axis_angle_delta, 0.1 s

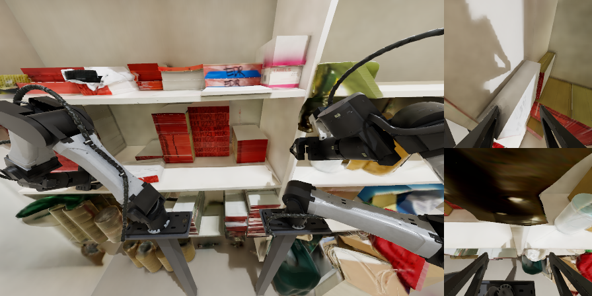R 109 -274 224, 84 0 -55, 0 -100 1, 93. L 206 548 53, 80 -19 -57, 56 -7 82, 62. Camera -242 12 443, 86 -1 -50, -2 -100 -2

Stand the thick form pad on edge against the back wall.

left position: -2.1 -5.1 -0.1; rotation: -0.61 0.50 -0.61 5.8; gripper: 6.2
